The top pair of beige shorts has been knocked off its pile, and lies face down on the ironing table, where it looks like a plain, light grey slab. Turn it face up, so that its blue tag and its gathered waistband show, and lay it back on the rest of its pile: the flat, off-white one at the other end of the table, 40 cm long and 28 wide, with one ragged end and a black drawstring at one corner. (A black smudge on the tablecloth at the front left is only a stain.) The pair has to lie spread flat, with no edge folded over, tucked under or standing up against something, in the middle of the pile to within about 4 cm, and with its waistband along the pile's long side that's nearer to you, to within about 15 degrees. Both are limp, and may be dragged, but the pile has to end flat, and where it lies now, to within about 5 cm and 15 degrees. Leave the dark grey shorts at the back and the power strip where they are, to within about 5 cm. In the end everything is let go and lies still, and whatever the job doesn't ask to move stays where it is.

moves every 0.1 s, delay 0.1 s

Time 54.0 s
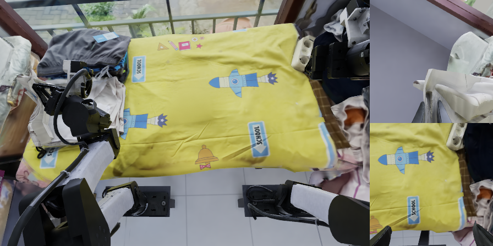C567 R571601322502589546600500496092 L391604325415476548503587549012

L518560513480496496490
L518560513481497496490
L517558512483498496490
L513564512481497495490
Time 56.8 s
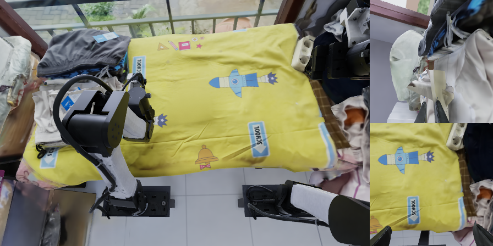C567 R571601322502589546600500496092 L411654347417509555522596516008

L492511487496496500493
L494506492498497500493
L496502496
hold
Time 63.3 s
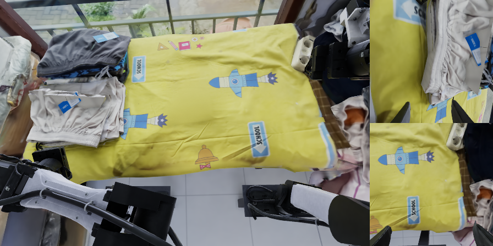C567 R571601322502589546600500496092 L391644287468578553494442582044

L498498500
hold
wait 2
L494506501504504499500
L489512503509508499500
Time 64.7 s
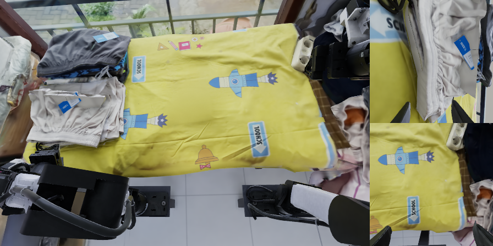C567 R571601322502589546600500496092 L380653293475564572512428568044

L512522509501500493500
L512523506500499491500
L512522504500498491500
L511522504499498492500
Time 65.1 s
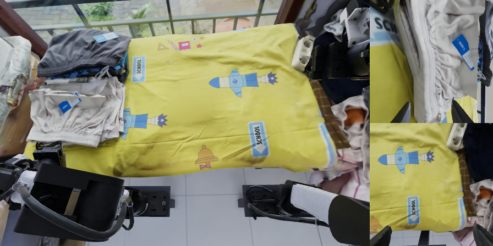C567 R571601322502589546600500496092 L380655297476562574514426566044

L511523503498498492500
L511524502498498492500
L510522499498498492500
L511520497498498492500
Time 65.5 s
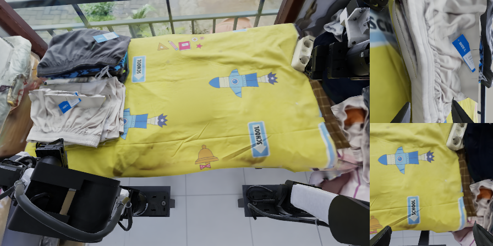C567 R571601322502589546600500496092 L379657299477562575514426566044

L511517497498498492500
L511516497498498493500
L511516497498498493500
L511516496498498494500
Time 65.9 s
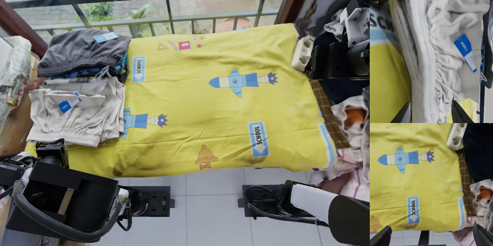C567 R571601322502589546600500496092 L380658299477563574512426566044

L508513497498499495500
L505507498499499497500
L502503499
L502502500
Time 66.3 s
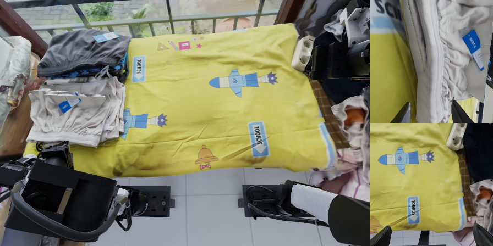C567 R571601322502589546600500496092 L382662299479565573508427567044

hold
hold
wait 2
L497506508500500500509
L496511514500500500509
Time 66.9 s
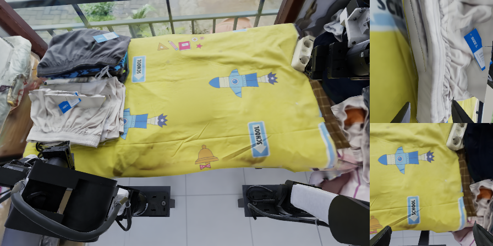C567 R571601322502589546600500496092 L382662299479565573509427567047

L498515515500500498505
L500516511499499496500
L499513509499498497500
L498511508499498498500
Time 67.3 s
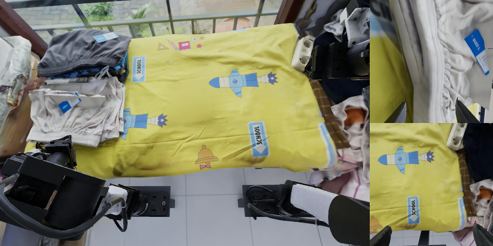C567 R571601322502589546600500496092 L381666305479564574511426567053

L499510506499498498500
L499508504499498497500
L499508504499499498494
L498507505499499499494
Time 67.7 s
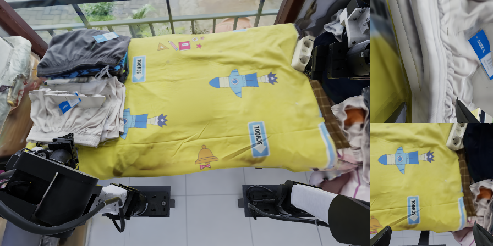C567 R571601322502589546600500496092 L380668307479564574509426567052

L498507505
L499505503
L499504502500500498460
L500502501500500499460
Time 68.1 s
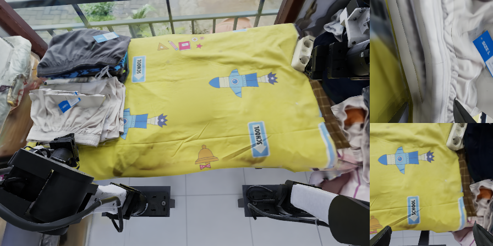C567 R571601322502589546600500496092 L380669308478565573509427568029

L500502501500500499472
L500502501500500499482
L501502501500500499485
L501501501500500499485
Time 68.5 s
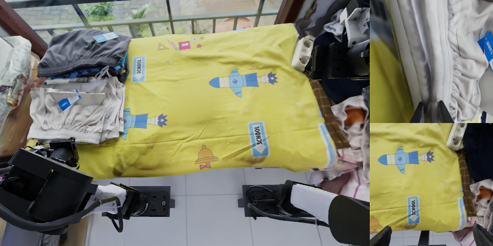C567 R571601322502589546600500496092 L380670308478565573509427568015

L501501501500500499485
hold
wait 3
L500495501493501501490
L500490501486501502490
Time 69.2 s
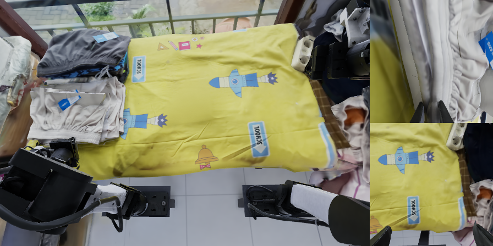C567 R571601322502589546600500496092 L380670308479566572507428569015

L499484502482501504490
L497480501480501507490
L494477503480501509488
L491472504480501511489
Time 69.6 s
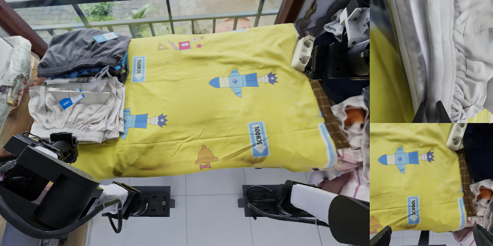C567 R571601322502589546600500496092 L382668308483580557507443582011

L489465508485500510491
L487458510491499510491
L487452513496499510491
L489450515498498509491
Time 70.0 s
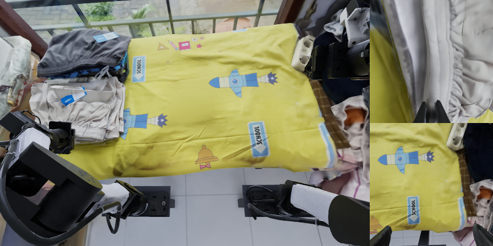C567 R571601322502589546600500496092 L383662311482589541511460591010

L489460511501498508491
L489471505502498507491
L492481499502498505491
L492481499502499505491
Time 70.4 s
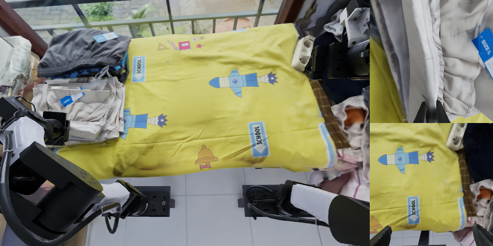C567 R571601322502589546600500496092 L382655314479590539512462592010

L492481500503499505491
L492481500502499505491
L492483500502499505491
L493487500502499504491
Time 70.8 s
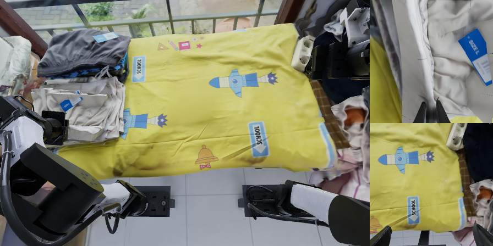C567 R571601322502589546600500496092 L382653314478589540512462592010

L495493499
L497497499
L497498499
L497498499
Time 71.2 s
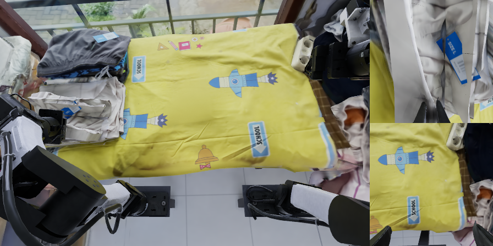C567 R571601322502589546600500496092 L381651315477588541512461591010

L498498499
L498499499
L498500499
L498500499
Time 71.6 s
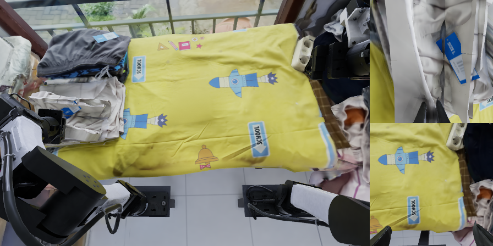C567 R571601322502589546600500496092 L381650315476588541513461591010

hold
hold
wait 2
L501483509501499500491
L502465518503498500491
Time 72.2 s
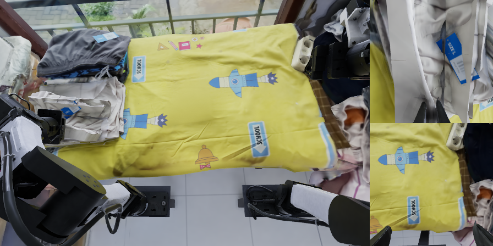C567 R571601322502589546600500496092 L381650315476588541513461591010

L502453528505497500491
L504452533505497499491
L504457535504495498491
L504463538503494497491
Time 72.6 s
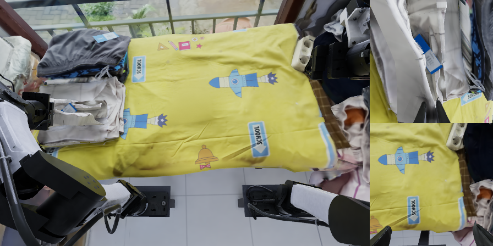C567 R571601322502589546600500496092 L381630323473585546512456589009

L504467541503493497491
L505468543503493497491
L505470544503492496491
L504471545503491496491
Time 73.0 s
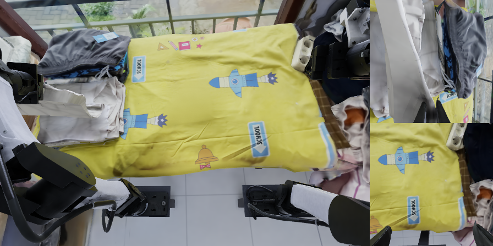C567 R571601322502589546600500496092 L381616335471583548508452588009

L503475546503491497491
L503478547503491497491
L502486543502492498491
L502494538503493498491
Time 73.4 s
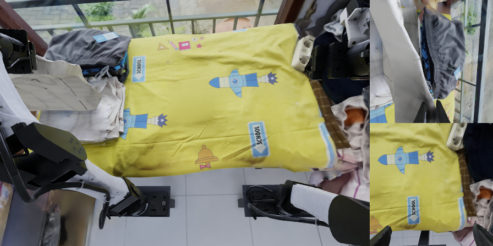C567 R571601322502589546600500496092 L382604349468581550502448586009

L503500531502495497491
L504504524501496497491
L504507522500498497491
L505508520500499497491
